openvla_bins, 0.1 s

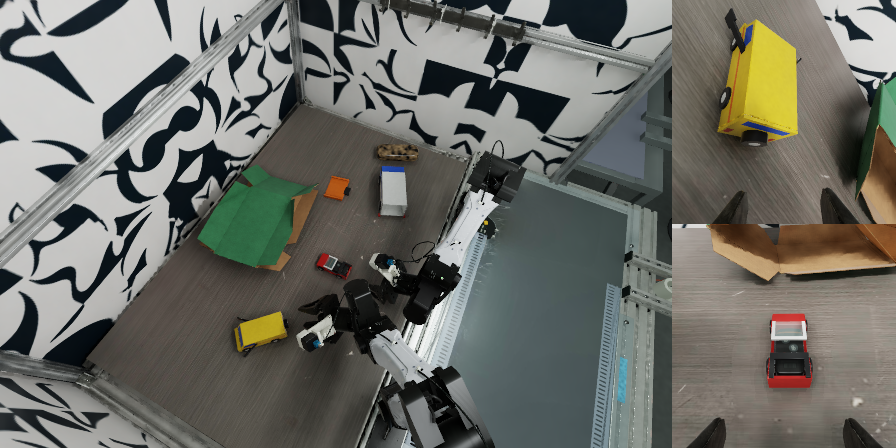R 90 140 928, -82 -13 56, 43 -77 46, 70. L -76 236 857, -86 9 50, -24 -94 -23, 47. Camera 944, 0 -50 -87

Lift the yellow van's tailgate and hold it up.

126 128 130 128 129 127 192 127 129 129 128 128 128 128
